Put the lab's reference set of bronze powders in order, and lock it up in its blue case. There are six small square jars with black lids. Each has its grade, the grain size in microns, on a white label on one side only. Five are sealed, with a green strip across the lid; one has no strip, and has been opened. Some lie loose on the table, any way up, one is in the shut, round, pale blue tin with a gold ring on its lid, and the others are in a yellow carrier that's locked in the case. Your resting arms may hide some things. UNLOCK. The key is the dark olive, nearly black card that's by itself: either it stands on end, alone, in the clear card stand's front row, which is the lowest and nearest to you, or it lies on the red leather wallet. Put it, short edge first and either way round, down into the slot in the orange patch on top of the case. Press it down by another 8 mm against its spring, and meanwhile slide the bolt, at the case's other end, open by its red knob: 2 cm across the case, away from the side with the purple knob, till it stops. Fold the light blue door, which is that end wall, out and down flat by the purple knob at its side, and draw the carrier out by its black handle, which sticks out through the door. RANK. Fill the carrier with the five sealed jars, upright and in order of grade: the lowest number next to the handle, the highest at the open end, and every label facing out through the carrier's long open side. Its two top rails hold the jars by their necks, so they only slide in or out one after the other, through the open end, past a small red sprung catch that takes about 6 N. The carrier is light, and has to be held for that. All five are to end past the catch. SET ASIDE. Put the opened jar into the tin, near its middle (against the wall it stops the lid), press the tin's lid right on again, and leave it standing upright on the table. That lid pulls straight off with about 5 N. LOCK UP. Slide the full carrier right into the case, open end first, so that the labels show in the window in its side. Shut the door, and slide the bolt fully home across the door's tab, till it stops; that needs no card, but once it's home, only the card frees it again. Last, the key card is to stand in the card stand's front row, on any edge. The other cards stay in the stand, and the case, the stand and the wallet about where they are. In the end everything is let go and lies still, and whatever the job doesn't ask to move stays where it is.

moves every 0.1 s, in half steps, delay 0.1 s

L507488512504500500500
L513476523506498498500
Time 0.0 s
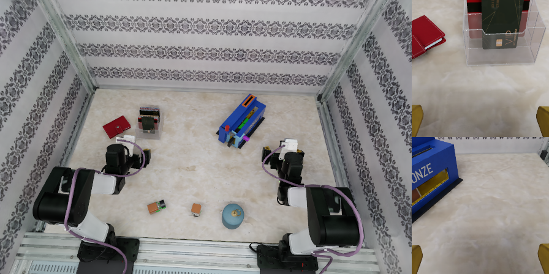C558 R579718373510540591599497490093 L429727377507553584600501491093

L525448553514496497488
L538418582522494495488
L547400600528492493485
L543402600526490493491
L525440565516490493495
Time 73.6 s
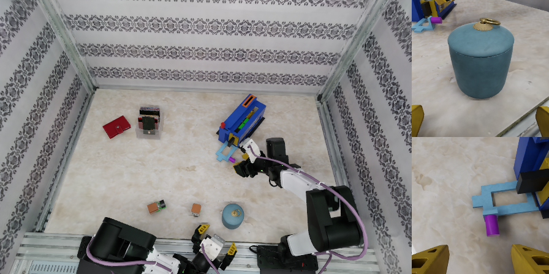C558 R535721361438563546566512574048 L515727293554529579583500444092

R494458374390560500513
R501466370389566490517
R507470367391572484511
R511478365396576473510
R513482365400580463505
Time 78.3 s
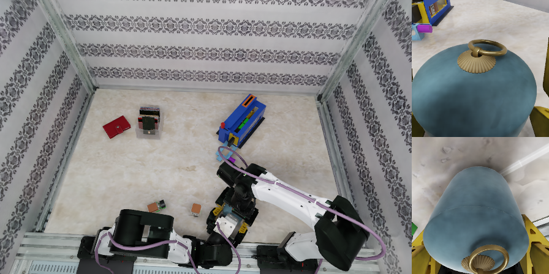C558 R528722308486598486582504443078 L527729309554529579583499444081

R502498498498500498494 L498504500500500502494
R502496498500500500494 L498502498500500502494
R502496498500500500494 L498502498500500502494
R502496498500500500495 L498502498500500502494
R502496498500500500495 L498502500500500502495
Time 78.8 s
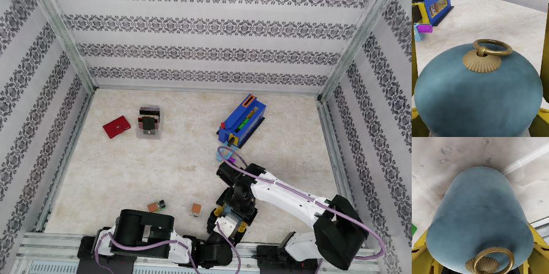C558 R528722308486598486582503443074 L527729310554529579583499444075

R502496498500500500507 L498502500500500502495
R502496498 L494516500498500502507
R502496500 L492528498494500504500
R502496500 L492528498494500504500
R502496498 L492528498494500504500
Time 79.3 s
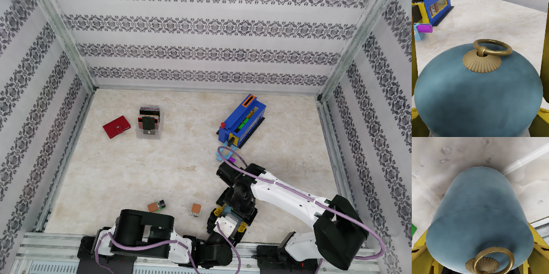C558 R528722308486598486582503443074 L527729310554529579583499444075

R502490498 L492528498494500504500
R502482498 L492528498494500504500
R502474498 L494528498494500504500
R502468498 L494528496494500504500
R500458498 L490528499496500506500
R500452500 L486528499499500510500
R500456498 L486528501499500510500
R498464498 L486528501499502512500
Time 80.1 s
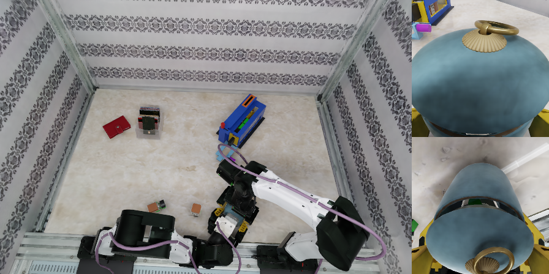C558 R528718308488598486582502443074 L528729310554528579583496445075

R498472498 L486528501499502512500
R496472502 L486528499499502512500
R494470504 L486528497499502512500
R492470504 L486528499499502512500
R492474502 L486528499499502512500
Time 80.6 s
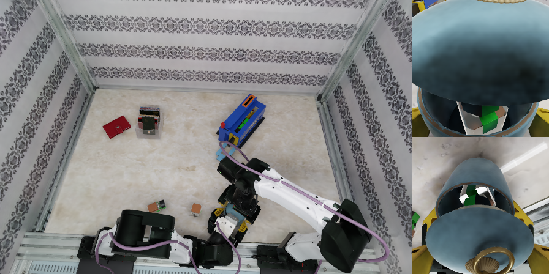C558 R529714308489598485582501443074 L527729310554528579583496445075

R492480502 L486528499499502512500
R494486504 L486528499499502512500
R492488504 L486528499499502512500
R490488507 L486528499499502512500
R492490504 L486528499499502512500
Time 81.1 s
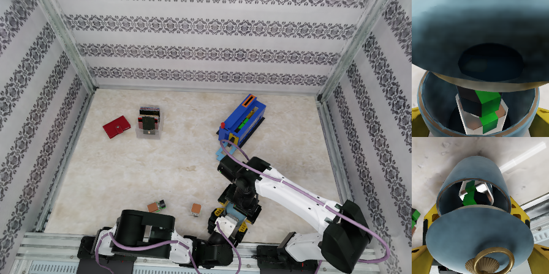C558 R529712307489598484582500443074 L527729310554528579583496445075

R494492504 L486528499499502512500
R498496502 L486528499499502512500
L486528499499502512500
L486528499499502512500
L486528499499502512500
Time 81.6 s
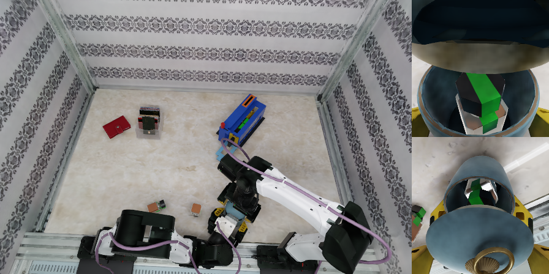C558 R528711308487598486582503443074 L527729310554528579583496445075

R518502503500498500490 L488514501503502510490
R538502508 L492500502504502508490
R581504514 L492502500504502508490
R619508512 L492502500505502510490
R628546503496494494490 L492502500505502510520
R618576496494488492490 L492502502505502510520
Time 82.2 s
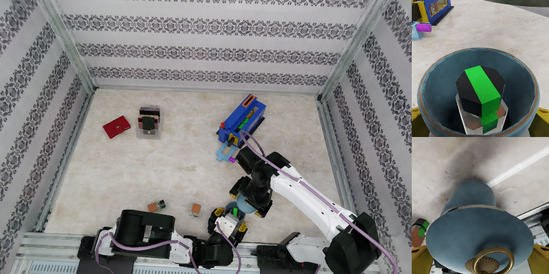C558 R537709313484598490579507439074 L527729310554528579583496445074

R580616492492482492490 L490500503504500508514
R550634505498482496490 L492494502504500506500
R523628519506482500490 L483488489
R509612526510488501490 L477484477
R502582530514490501490 L461472452
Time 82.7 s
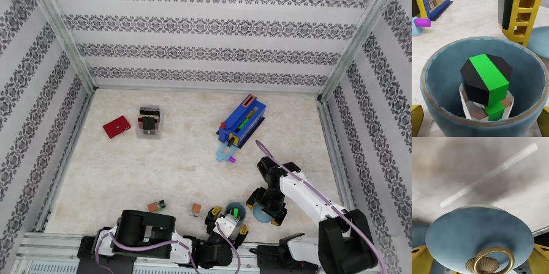C558 R554729309487597480581499441074 L526732309554531578582500443092

R501562528512494501490 L454454430504496494500
R503544520510496499490 L437436437502494502500
R505532512506496498490 L420432458503492514500
R506526504 L392436504500492546493
R508524500 L370444535500494576493
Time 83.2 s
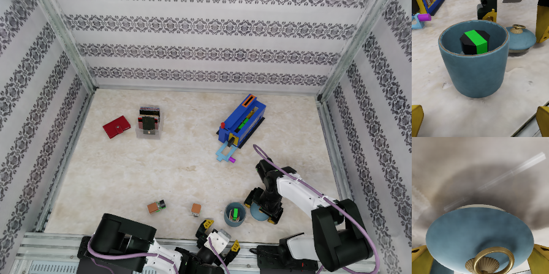C558 R553735313485598486582504443074 L519728296556535575579504439092

R508522496500498496516 L354452552493496598490
R508522496498498496516 L352460552484498611494
R508518496498498496511 L350462548474496615491
R506512500 L344466542466496618494
R504490500 L336470539456496616494
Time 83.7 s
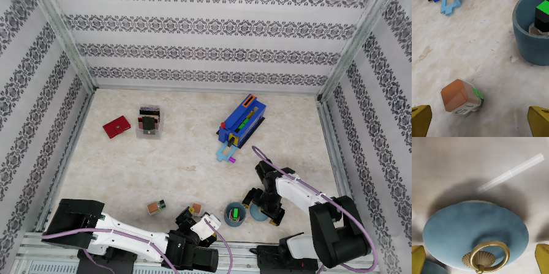C558 R554738313487598485582503443088 L497717305525565571569540439077

R502472500 L335470533448496613500
R498434498502498500500 L339472526433496600500
R496400496502494500500 L343476520421496590500
R480364491504482500493 L345484516406498573500
R469350476500470500493 L350486512395500559500
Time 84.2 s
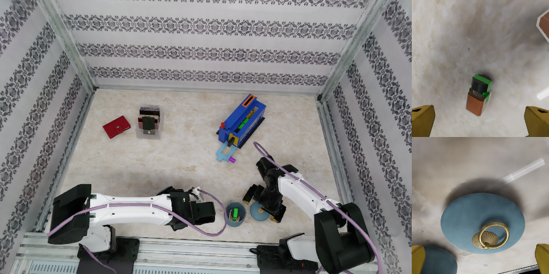C558 R553730316487599490583506445087 L470714316473587542548550428073

R464384460498442496486 L360484507388500534494
R470424454500424494488 L370482503385500514494
R473462451502408492486 L415480488414506502500
R472472463506402494490 L459476476444514499500
R465476478512398497486 L494474468468520498500
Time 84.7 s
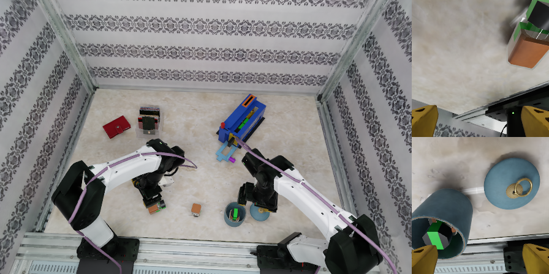C558 R544715313491599491599508485065 L445716324456589485553512416067

R459478486514396497490 L501474474480514499500
R457484488514394497486 L497476478484508501500
R454484492516392499490 L495476480488506503500
R444484497518392501491 L495480484490504503500
R432484500518392503500 L493486486492502504500
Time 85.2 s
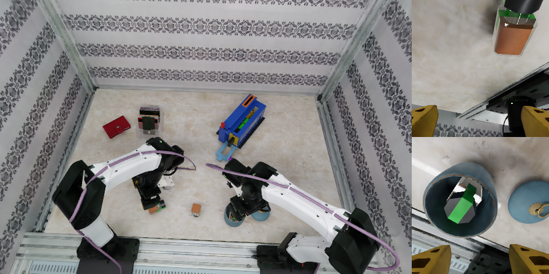C558 R536714309498600494586505551044 L446714322458588480547503412067

R444484507516424505500 L493490490
R463484512512456505500 L496494494
R481484513508480506500
R483484513506490506500
R485484511504496506500
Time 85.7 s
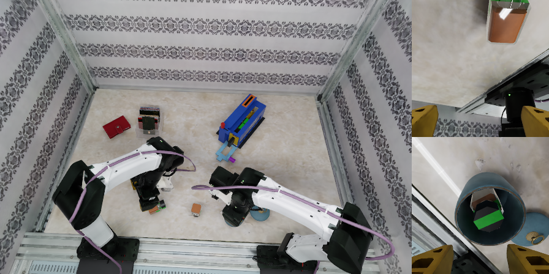C558 R530714308500600498560501580041 L445712321456587478546501411067

R483484511504498506500
R486486507504500506500
R492494504
hold
hold
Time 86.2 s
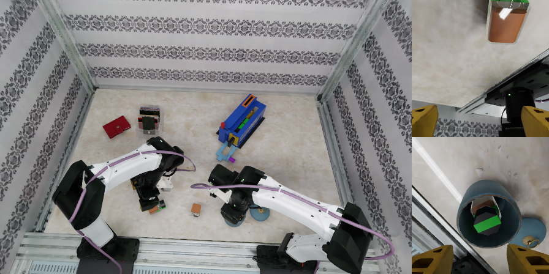C558 R528712310498600500559501581041 L445712321456587478546501411067

R500502500500490500500
R502508502500482500500
R506520506500458500500
R510532507500438498500
R514544505500428498500
R518550505500428496500
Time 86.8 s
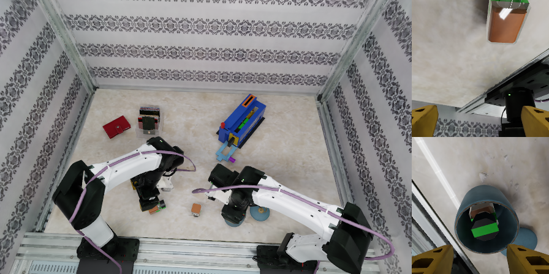C558 R527713311497600501541500591041 L445712321456587478546501411067

R514548501498448496500
R510544501498468496500
R508534500498484498500
R510524497498492498500
R510524495
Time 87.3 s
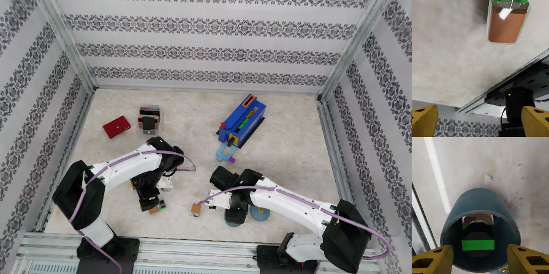C558 R528719312497600501517500599041 L445712321456587478546501411067

R512528493
R514534491
R514536491496500496500
R512528493
R512522493
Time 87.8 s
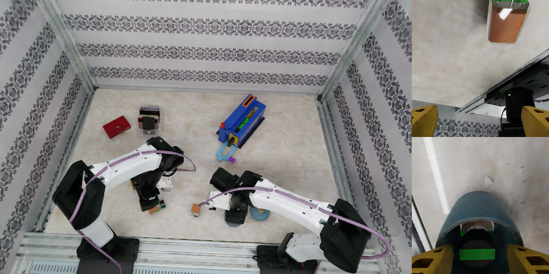C558 R528721312497600501515499599041 L445712321456587478546501411067

R512516493
R514516491496502496500
R516516491496502494460
R516516491496502494460
R514514491496502496472
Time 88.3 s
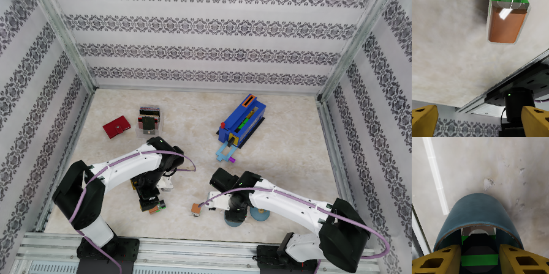C558 R528722312496600502515499599029 L445712321456587478546501411067

R514514491496502496472
R514514491496502496472
R514514491496502496490
R514514491496502496490
R514496491496502496490
R514480491496502496490
R514460491
R512440491
R510410493
R512392491
R517382487
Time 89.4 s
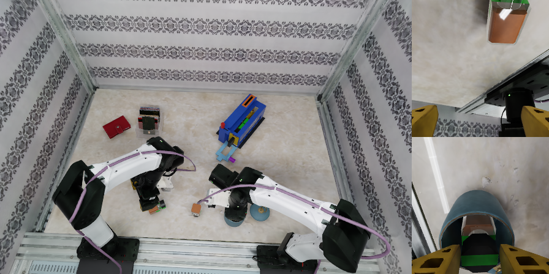C558 R527715313496600502515499599029 L445712321456587478546501411067

R525382481496500494490
R529418476494500492490
R531452476494500492490
R531480476491500490490
R525484481494500494490
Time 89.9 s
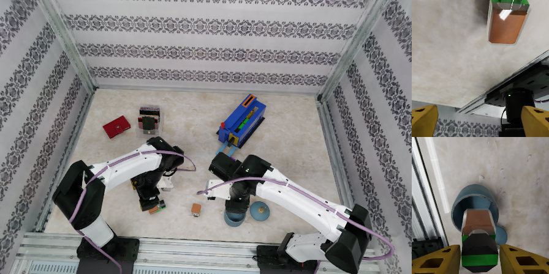C558 R527701313496600502515499599029 L445713321456587478546501411067

R532482500
R541482518
R563482549500496500490
R576482572500490500490
R585488588502484500490
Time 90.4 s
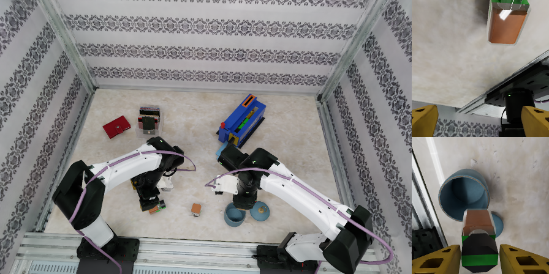C558 R535701319499600500519500598029 L445713321456587478546501411067

R583498592500478500490
R577524590498474498490
R571540592500472500490
R563554597504474502490
R559564601506474504490
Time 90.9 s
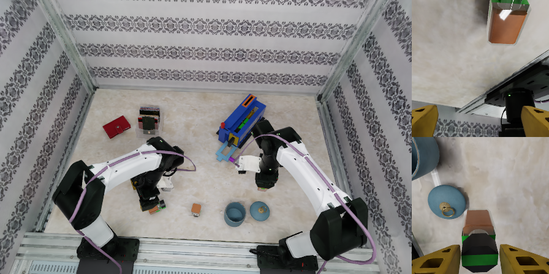C558 R554704336500600497516503599029 L445713321456587478546501411067

R559572603508476504490
R561576603508478502490
R538550576508482502490
R513524549510486501490
R496498530510490503490
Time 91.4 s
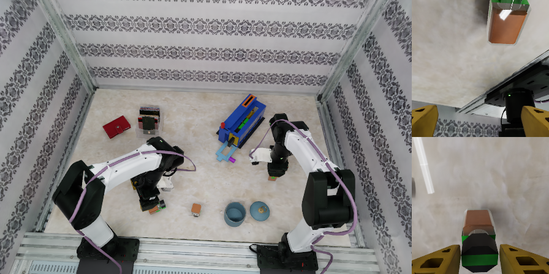C558 R567718351501600496508504600029 L445713321456587478546501411067

R491492520508492504490
R493492516506496504490
R491492516506496504490
R493494514506498504490
R492496508
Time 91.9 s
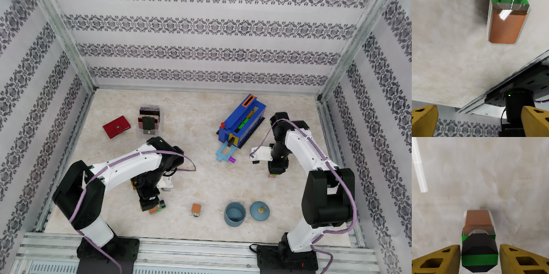C558 R567718353501600499505501600029 L445713321456587478546501411067

R494500502
R494500500
R494500500
R496500498
hold
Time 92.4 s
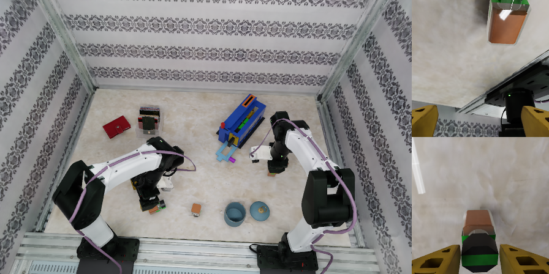C558 R566717354499600500504500600029 L445713321456587478546501411067

hold
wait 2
R500500500500514500490 L520512505
R500500500500526500490 L542522508
R502500500498552500490 L585546516
R502502500498572502490 L615568520
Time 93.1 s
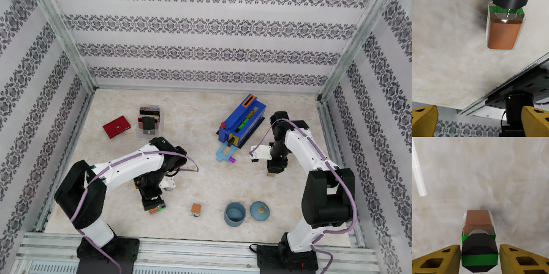C558 R566717354499600500510500599029 L449713322456588480545502411067

R502502502498588502490 L589560513496494500500
R502502502498596502490 L548540506498492498500
R504502504498600502490 L510516495498490500500
R504504504500600502490 L500510496496492502500
R504504506500602502490 L500508496496494502500
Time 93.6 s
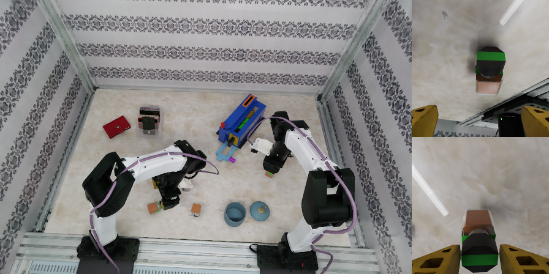C558 R566717354498600501556500583029 L462720324456588481544503410067

R504506506498602502490 L500508496496494502500
R506506506498604502490 L500508496496496502500
R506506506498604502490 L498508498
R506506506498604502490 L498506498
R506508506498604502490 L500504500
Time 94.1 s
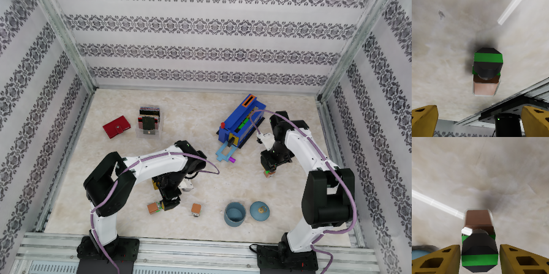C558 R566717354498600502592501539029 L462721324456587479546502411067

R506508508498604502490
R508508508498604500490
R508524508498586500490
R509538510500566500490
R508546508500544498490
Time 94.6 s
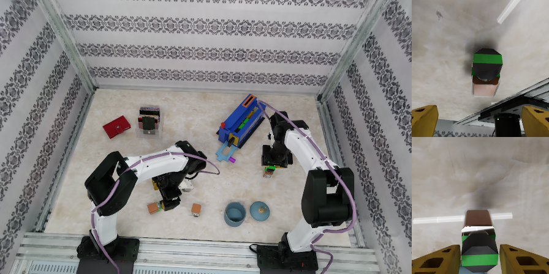C558 R566718354498600502599502489029 L462721324456587479546502411067

R508552500498528498490
R510542495496518498490
R510530495496512496490
R510520495496508496490
R510520493496506496490
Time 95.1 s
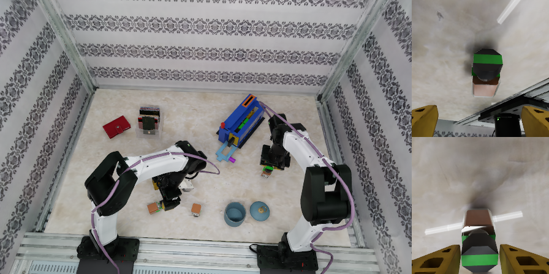C558 R566722355498600505596503473029 L462721324456587479546502411067

R512520491494506496522
R512520491494506496522
R510518491494506496520
R508512492496504498500
R506506496
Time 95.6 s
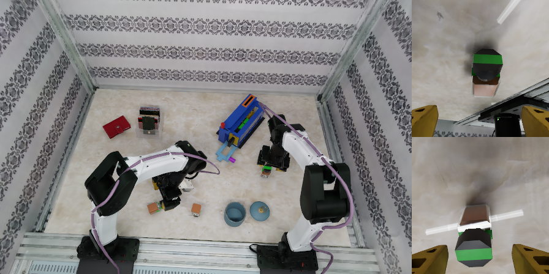C558 R566724355498600503596503472050 L462721324456587479546502411067

R506502498
R504500500
R504476498
R502452498
R502416498
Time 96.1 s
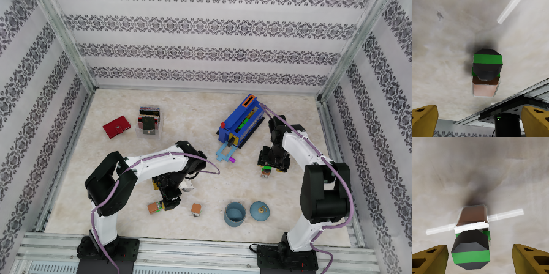C558 R567725355498600503596503471050 L462721324456587479546502411067

R502384496
R515376475514484503500
R527380447526470509500
R540398420544450508500
R539418410558432503500
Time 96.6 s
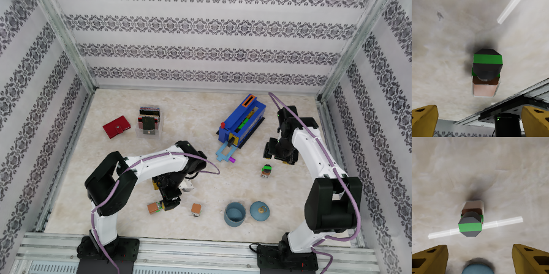C558 R569710356498599511596505473050 L462721324456587479546502411067

R534438420568420493500
R531438444579414482500
R513448483563432483500
R496458508543450486500
R483472527526464493500
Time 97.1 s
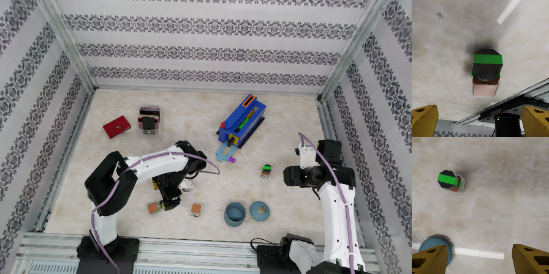C558 R581699336492590543600504509050 L462721324456587479546502411067

R485480523518476497500
R487484519514484497500
R489484517512488499500
R491486512510490499500
R492488508508494500500
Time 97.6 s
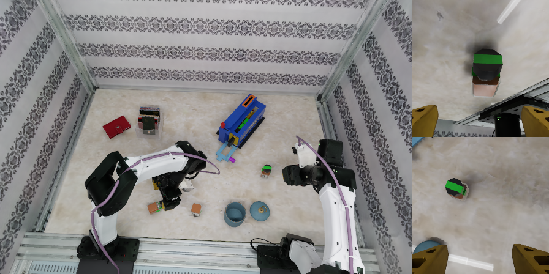C558 R579697339489587547598501520050 L462721324456587479546502411067

R494492504506496500500
R498492502
R500494500
R500496498
hold
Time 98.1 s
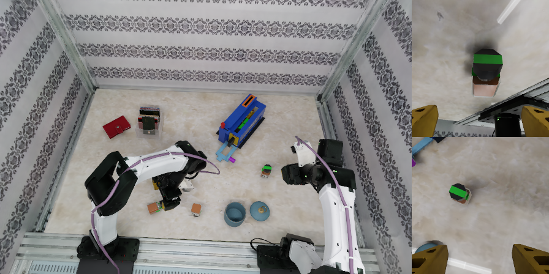C558 R578696340488586549597501523050 L462721324456587479546502411067

hold
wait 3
L496508492500502500500
L491516486500504500500
L487524481500506500500
L481528475498508500500
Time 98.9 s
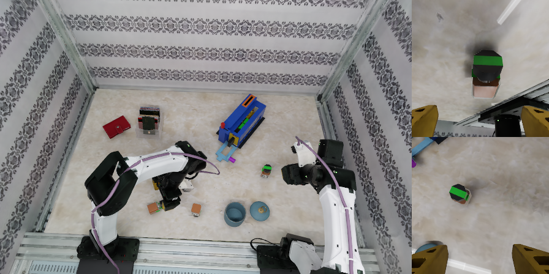C558 R578696340488586550597500523050 L462722323456587479546502411067

L487518483500506498500
L497508488502506496500
L497514490502506494500
L491526486502506496500
L481542483502506496500
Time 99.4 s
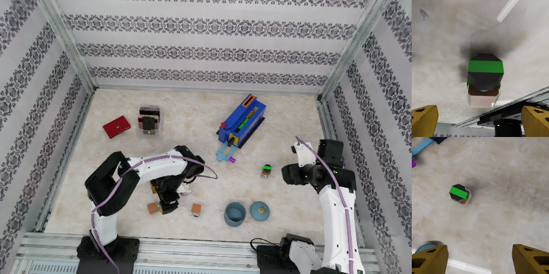C558 R578696340488586550597500523050 L460726322455586478546501411067

L477554483502506496500
L479552485502506496500
L484546491504504494500
L492530496504504494500
L496518498504504496500
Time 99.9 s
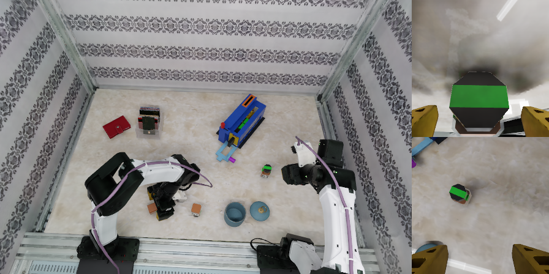C558 R578696340488586550597500523050 L456734318454586477545500411067

L498510498502504496500
L494506496
L492504494
L490504493
L492502494
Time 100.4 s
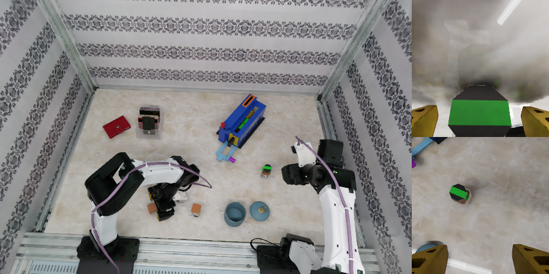C558 R578696340488586550597500523050 L456737319456587479544501410067

hold
L502496502502502498460
L502496502502502500460
L502496502502502500460
L500496502502500500467
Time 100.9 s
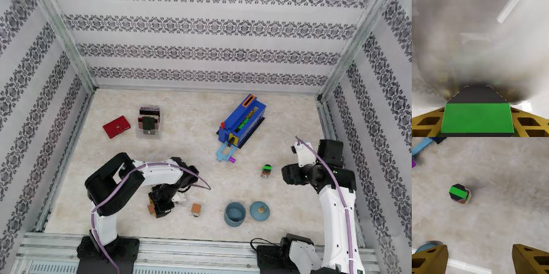C558 R578696340488586550597500522050 L455737318455587478543500410034

L500496502502500500467
L500496500502500500467
L498480500
L498464500
L508430502500500498490
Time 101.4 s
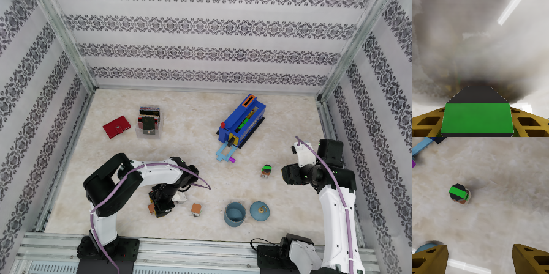C558 R578696340488586550597500522050 L455737318456588479543500410034

L516396501498500498490
L540368506495500490490
L556356503493500484490
L578372500488502469490
L596392495484504455490
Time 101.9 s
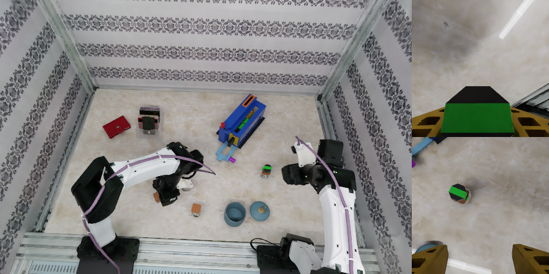C558 R578696340488586550597500522050 L465717325468594487543502410034

L620430496483512435490
L642458503484518419490
L661478512489524404490
L688482530498528390490
L704480542508534379490
